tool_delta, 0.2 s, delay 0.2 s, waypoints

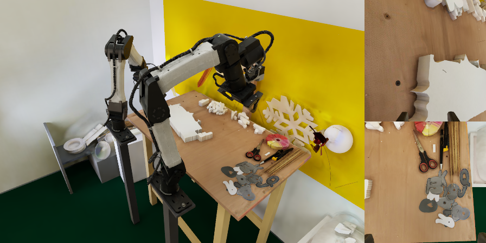R 207 430 745, 37 89 28, 59 1 -81, 94. L -107 669 1243, 80 55 -25, 29 -71 -64, 35. Camera 740, 0 56 83, 100 0 0

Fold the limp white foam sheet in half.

L496504501498500498499
